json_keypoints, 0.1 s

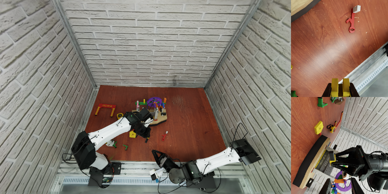R 66 -11 168, 69 69 -25, -13 45 89, 31. L 176 36 144, -5 -40 -92, -49 -79 37, 24. Camera -107 56 915, 62 -1 -79, 1 -100 2
{"right": {"points": [-16.1, -93.5, 197.4, 69.4, -22.6, 145.5, 62.9, 0.0, 190.2]}, "left": {"points": [182.2, 84.2, 254.0, 165.4, 18.9, 152.3, 186.6, 53.5, 136.0]}}

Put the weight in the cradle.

{"right": {"points": [0.0, -77.4, 179.0, 92.9, -11.9, 133.0, 86.0, 10.1, 178.3]}, "left": {"points": [182.1, 84.1, 254.1, 171.1, 28.3, 147.9, 180.8, 44.1, 140.5]}}
